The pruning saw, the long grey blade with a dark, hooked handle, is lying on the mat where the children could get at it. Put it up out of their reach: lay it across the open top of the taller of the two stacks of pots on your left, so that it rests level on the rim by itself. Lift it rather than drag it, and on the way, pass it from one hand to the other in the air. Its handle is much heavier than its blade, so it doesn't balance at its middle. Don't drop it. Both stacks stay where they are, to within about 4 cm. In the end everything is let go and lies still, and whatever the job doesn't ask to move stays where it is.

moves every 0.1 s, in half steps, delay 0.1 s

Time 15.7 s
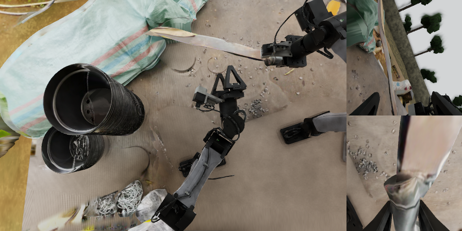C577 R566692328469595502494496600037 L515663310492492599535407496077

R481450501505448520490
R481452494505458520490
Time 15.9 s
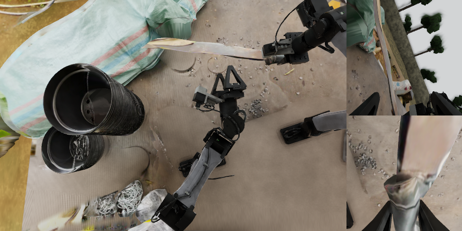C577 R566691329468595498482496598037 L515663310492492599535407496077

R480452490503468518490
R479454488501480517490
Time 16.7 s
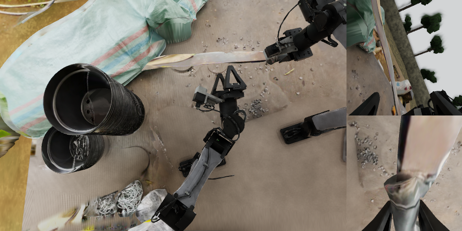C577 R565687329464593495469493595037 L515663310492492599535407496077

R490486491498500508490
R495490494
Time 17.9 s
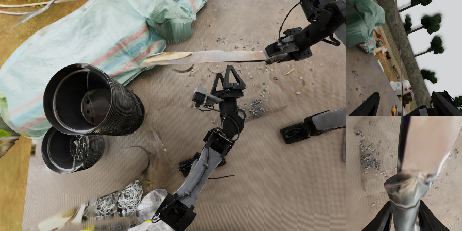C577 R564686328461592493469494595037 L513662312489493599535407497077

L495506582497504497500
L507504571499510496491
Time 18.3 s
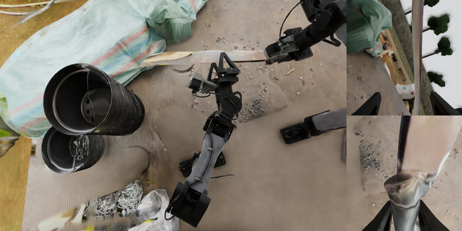C577 R564685328461592493469494595037 L510666323487499599537407504069

L510480522508508494487
L509488511507506496478
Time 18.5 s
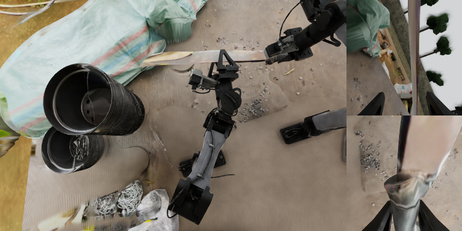C577 R564685328461592493469494595037 L511665325488498599537407502056

L508494509506506495484
L507496506506504495492
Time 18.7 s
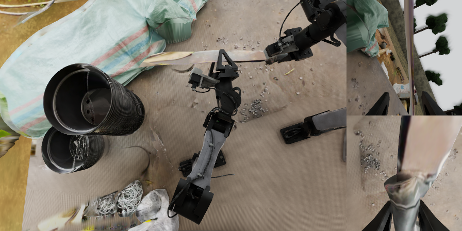C577 R564685328461592493469494595037 L511664325488497599537407502040

L507498506503504497500
L507498506503504497500
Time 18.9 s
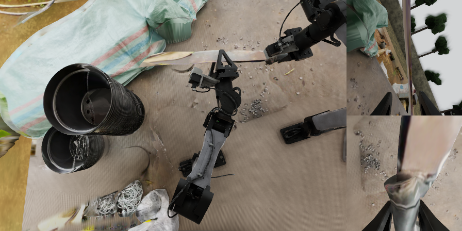C577 R564685328461592493469494595037 L511664325489496599536407501040

L505500506
L503498503502502499485
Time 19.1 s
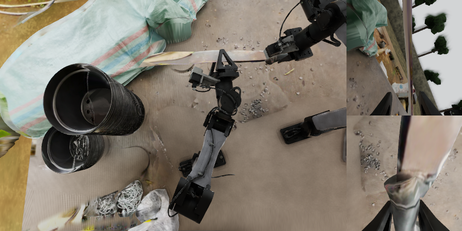C577 R564685328461592493469494595037 L512664326490496599536407500040

L501498502502502499485
L500498500501500498492
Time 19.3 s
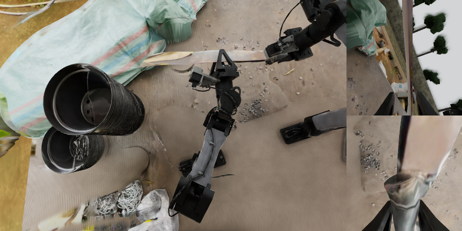C577 R564685328461592493469494595037 L512664326490495599535406499026

hold
hold
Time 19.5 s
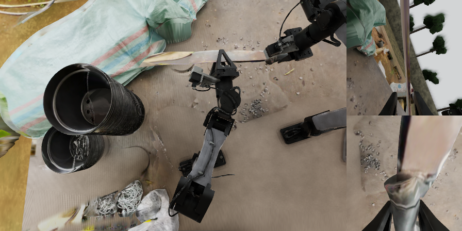C577 R564685328461592493469494595037 L512663326490495599535406499026

hold
L500502500499500502474
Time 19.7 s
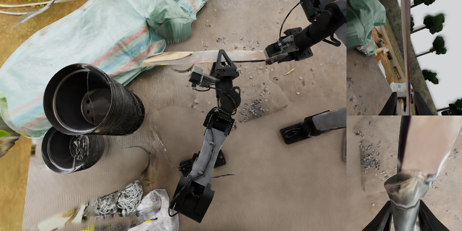C577 R564685328461592494469494595037 L512664326490495599534406499026

L500502500499500502474
L500502500499500502492
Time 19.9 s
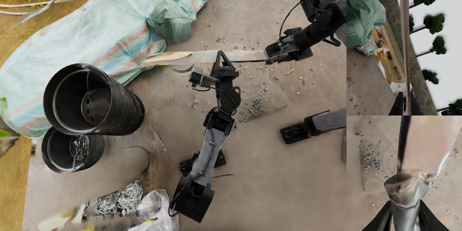C577 R564685328461592494469493595037 L512663326490495599534406499005

hold
hold
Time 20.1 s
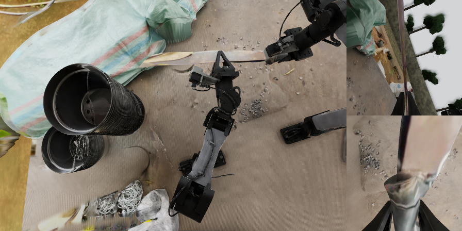C577 R564685328461592494469493595037 L512663326490495599534406499005

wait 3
R500500500500500500526
R500500500500500500526
R500502500500500500523
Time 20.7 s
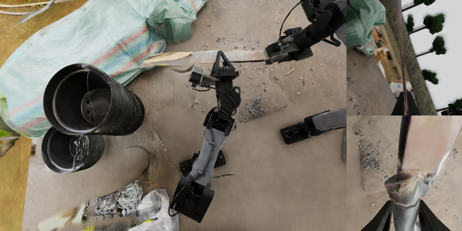C577 R563685328461592495469492595061 L512665326490497600538407501005

R501506496 L499492498504500495496
R502510494 L499478496510500488496
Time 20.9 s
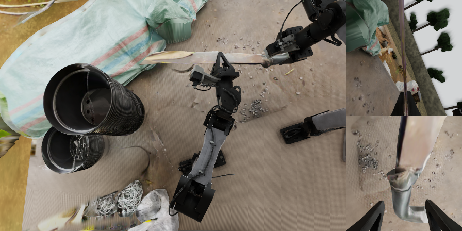C577 R563684329460592496469491595061 L512667327490500600541409504004

R502510494 L499476496510500486497
R506500495500502500500 L497476495510500486497
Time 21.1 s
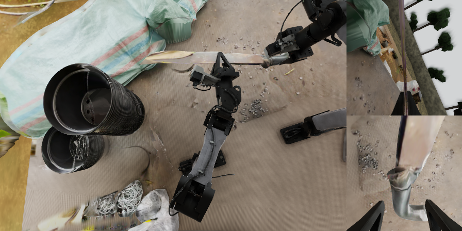C577 R563684329460592496469491595061 L512667327490500600540409504004

R509492496504502501500 L499476496510500488497
R520468495513508504500 L497478495509500490497
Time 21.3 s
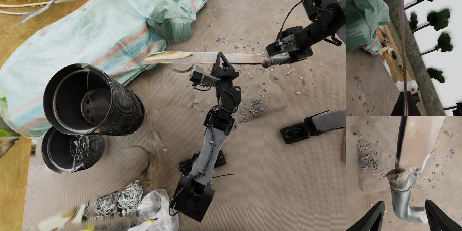C577 R564684329460592497470490595061 L512667327490500600538408503004

R528448496521512506500 L499480496508500494497
R541438489527516506500 L499482498507500496497
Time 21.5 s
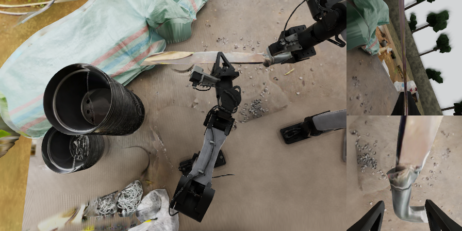C577 R566680329458591503473484595061 L512666327490498600536407502004

R549436483529520506500 L499488498
R538460484520514504500 L499494498
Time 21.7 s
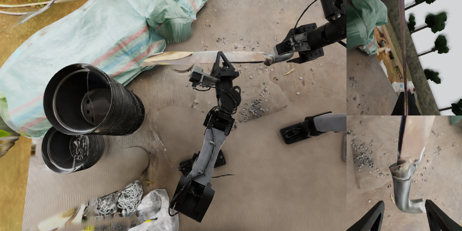C577 R569673327456589514478474594061 L512664326490496599535406500004

R540470476516516503500 L496488499
R544480471514518502500 L492480498
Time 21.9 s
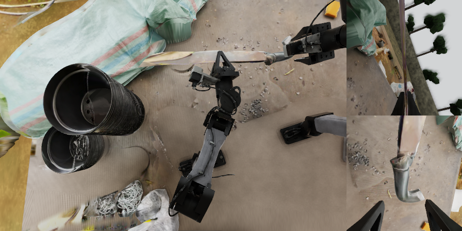C577 R572668326455587522482467593061 L512663326490495599535406499004

R543488475510516501500 L484456499
R531488478508512500500 L477432500498498501497
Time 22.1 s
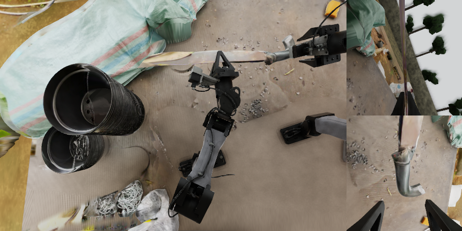C577 R577666323456585530488462592061 L511662325490494599534406498004

R516502488502506501500 L482436503
R508516494494502498500 L483430501
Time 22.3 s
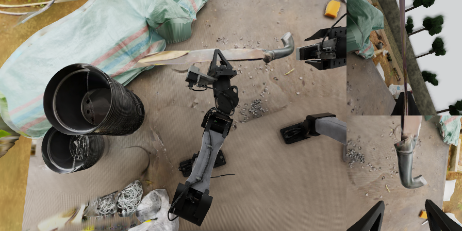C577 R578663322456583534490458590061 L508654325488492599534406496004

R503520497492500500500 L480440503491500504497
R501518498492500498500 L476438503486498504497
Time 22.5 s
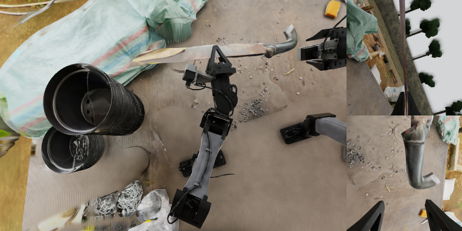C577 R579664322456583534491458590061 L506648325488490599533406495004

R501518498492500498500 L484460504488500505497
R501518496492500498500 L478460498488500505497
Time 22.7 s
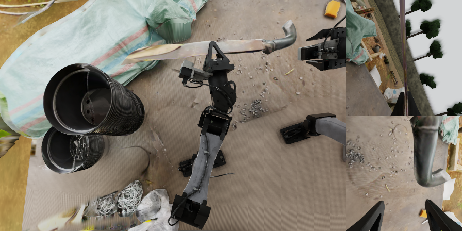C577 R579664322456583534491458590061 L504641325486490598533406495004

R501516498492500498500 L470462497486498504497
R501512498 L459448497486496504497
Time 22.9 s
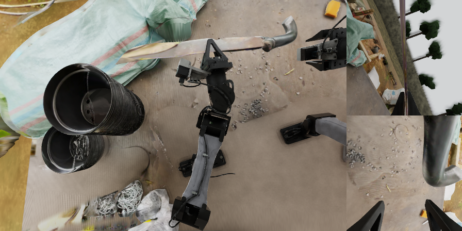C577 R579665322456584533491459591061 L502639325485491599533406497004

R500508500 L468454495491498504497
R500508500 L465458490491498502497
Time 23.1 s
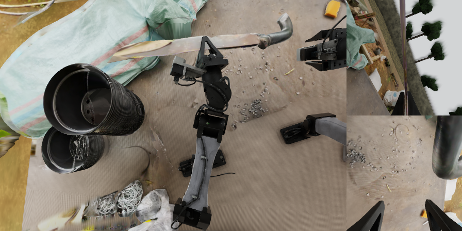C577 R579665322456584533491460591061 L497633324482491598533406497004

R502508499 L458466488489498501497
R502506499 L448460487489496501497
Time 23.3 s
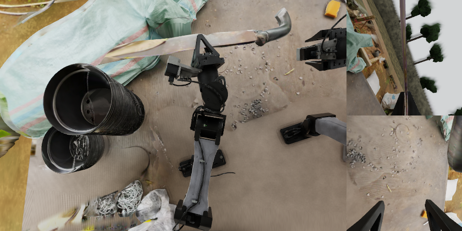C577 R579665322457584532491460591061 L494630323481491598533406498004

L460468488492496500497
L461466484492496500497
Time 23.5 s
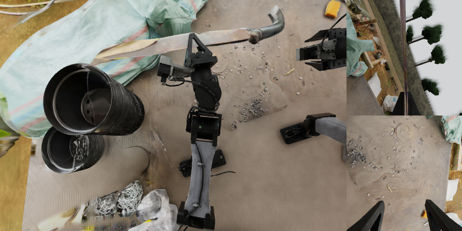C577 R579666322457584532491461591061 L488625322477491597533406499004

L457466481492496500497
L446462478492494500497
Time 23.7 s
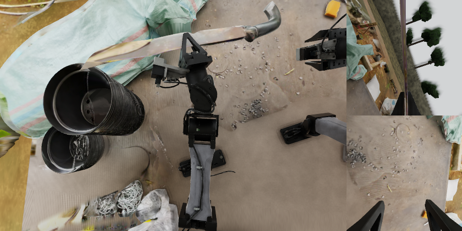C577 R579666322457584532491461592061 L485622321476491597533406499004

L457472481492494498497
L462472479492494498497
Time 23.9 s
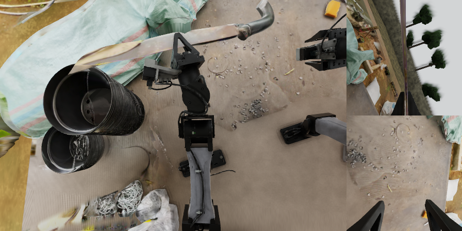C577 R579666322457584532491461592061 L479618318471489595533405499004

L459472478490494497497
L448464472490492497497
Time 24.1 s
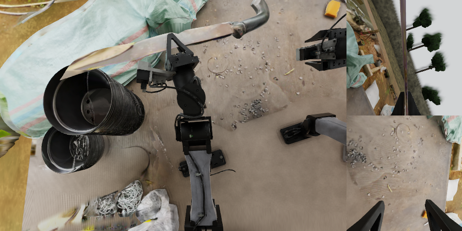C577 R579666322457584532491461592061 L477615316470490595532405500004

L456472479493492496497
L459480478491492495497
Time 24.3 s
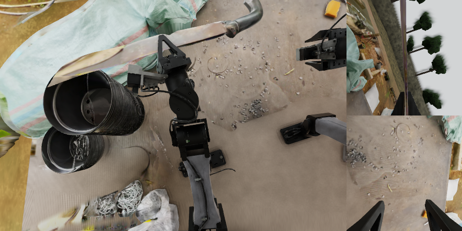C577 R579666322457585532491461592061 L470609312464487592532405499004

L456492479489492495497
L447492474487488494497
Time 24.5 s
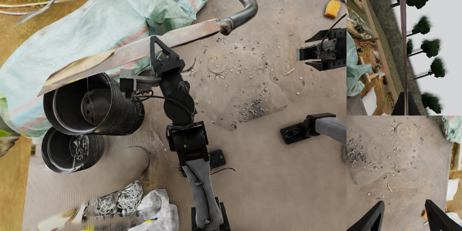C577 R579666322457585532491461592061 L468607310462487592531405499004

L437490465490484493497
L438494463492484491497
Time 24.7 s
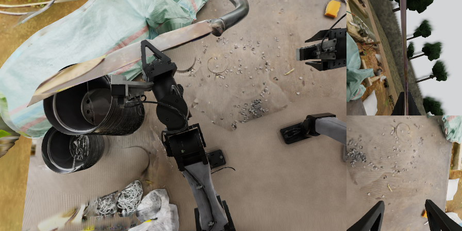C577 R579666322457585532491461592061 L462604306456487589531405501004

L436500463490482491497
L456512479490490491497
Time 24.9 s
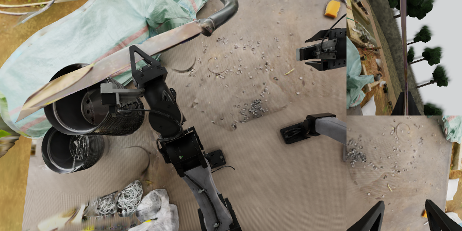C577 R579666322457585532491461592061 L455602301449486585529404502004

L457512475490488491497
L453514468493486490497
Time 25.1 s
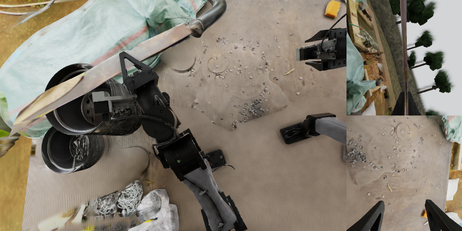C577 R579666322457585532491461592061 L453602299447487584529404503004

L441510454495480490497
L455506462495486490497
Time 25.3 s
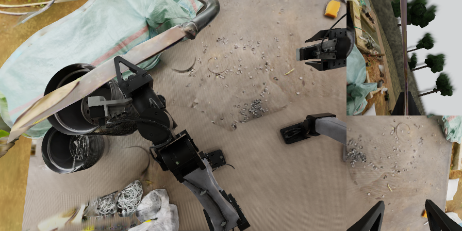C577 R579666322457585532491461592061 L447602295441488580527404505004

L460502457496486491497
L461502453498484491497
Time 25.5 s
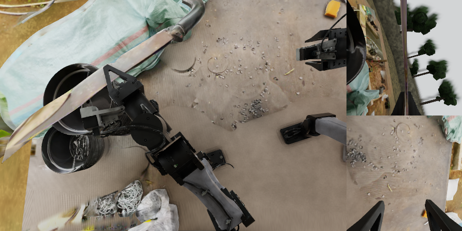C577 R579666322457585532491461592061 L443602291437488577525403506004

L452504442499478489497
L464508458496484491497
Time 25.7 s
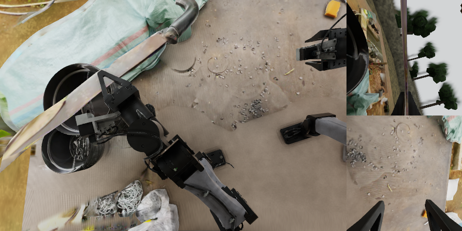C577 R579666322457585532491461592061 L439601286432488572524403506004

L463508456497484489497
L460508453500482487497
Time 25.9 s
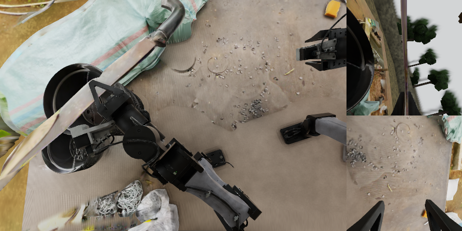C577 R579666322457585532491461592061 L436601282428488568523403507004

L449508437500476487497
L463508456500482487497
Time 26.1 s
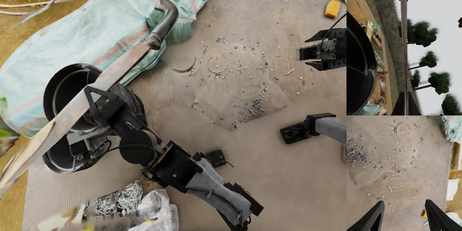C577 R579666322457585532491461592061 L432600277423488562521403507004

L460510459500482485497
L454510458503482484497
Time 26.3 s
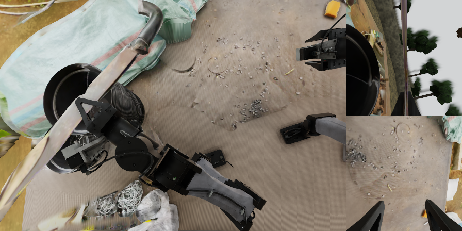C577 R579666322457585532491461592061 L430599273419487558520402507004

L444512450503478482497
L428518446508472479497
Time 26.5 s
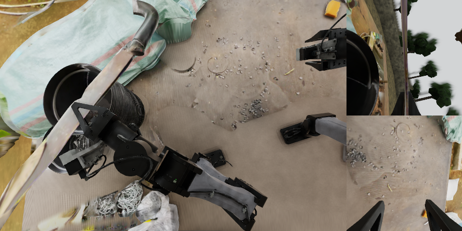C577 R579666322457585532491461592061 L427598267416486552519402505004

L423522449511474476497
L427524452511476476497
